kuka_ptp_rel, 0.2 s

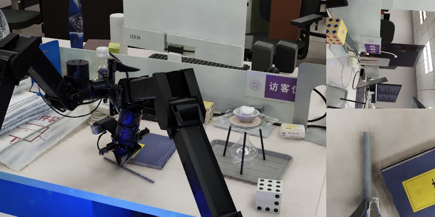R joints 49 139 119 -53 -3 -22, 358 98 13, 12 25 -96, 93 -37 2, 5. L joints -7 122 73 50 38 -92, 557 141 164, 72 -69 -3, 6 2 100, 86. Camera -749 -468 699, 85 34 -39, 37 -93 0

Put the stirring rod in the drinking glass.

R: PTP_REL {A1 -0.18, A2 -1.16, A3 4.17, A4 -5.25, A5 0.22, A6 -0.17}
R: GRIP(0.0)
L: GRIP(87.3)
